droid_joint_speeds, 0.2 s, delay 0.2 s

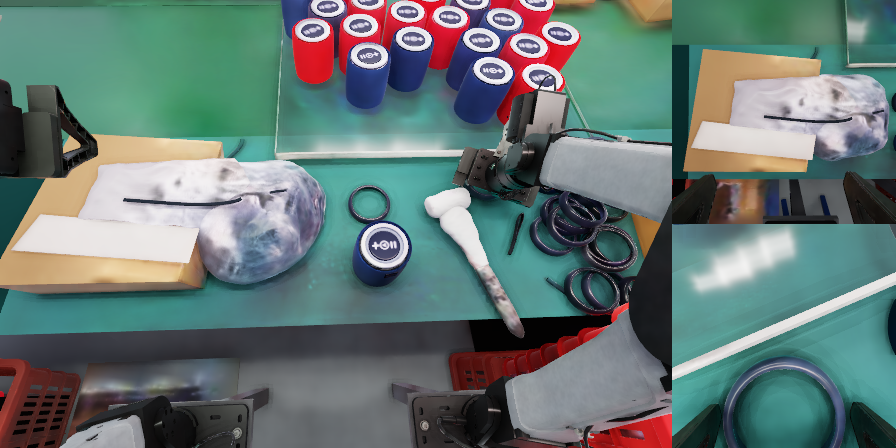R joints -11 107 59 -15 6 11, 403 -315 15, 42 -18 -89, -39 -92 1, 92. L joints 13 77 97 -83 5 11, 277 268 304, 46 1 -89, 1 -100 -1, 92. Camera 84 0 555, 40 -3 -92, -3 -100 2

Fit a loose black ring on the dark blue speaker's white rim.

[0.00, 0.00, 0.00, 0.00, -0.01, 0.00, 0.11, 0.00, 0.00, 0.00, 0.00, 0.00, 0.00, 0.00]
